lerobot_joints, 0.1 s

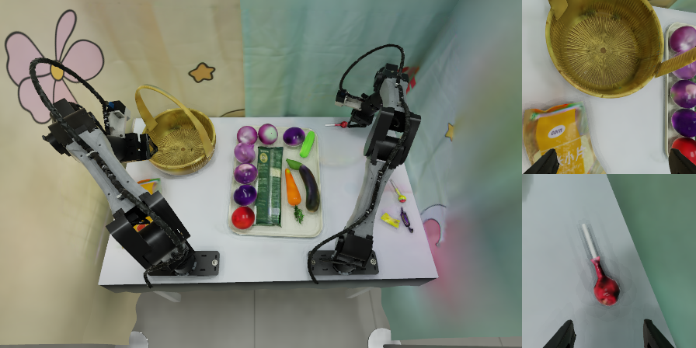R joints -18 141 125 -65 -20 -85, 507 -330 57, 24 27 -93, 92 -38 12, 54. L joints 41 74 77 -78 29 34, 240 330 243, 49 -23 -84, -1 -97 26, 85. Camera -199 30 902, 49 -2 -87, -1 -100 2
{"right_j1.pos": -17.5, "right_j2.pos": 141.3, "right_j3.pos": 125.5, "right_j4.pos": -65.4, "right_j5.pos": -19.6, "right_j6.pos": -84.9, "right_grip.pos": 58, "left_j1.pos": 41.2, "left_j2.pos": 74.4, "left_j3.pos": 76.9, "left_j4.pos": -77.9, "left_j5.pos": 29.4, "left_j6.pos": 34.0, "left_grip.pos": 91}

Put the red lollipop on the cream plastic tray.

{"right_j1.pos": -17.5, "right_j2.pos": 141.3, "right_j3.pos": 125.5, "right_j4.pos": -65.4, "right_j5.pos": -19.6, "right_j6.pos": -84.9, "right_grip.pos": 57, "left_j1.pos": 41.3, "left_j2.pos": 74.0, "left_j3.pos": 76.9, "left_j4.pos": -77.9, "left_j5.pos": 29.5, "left_j6.pos": 34.0, "left_grip.pos": 90}
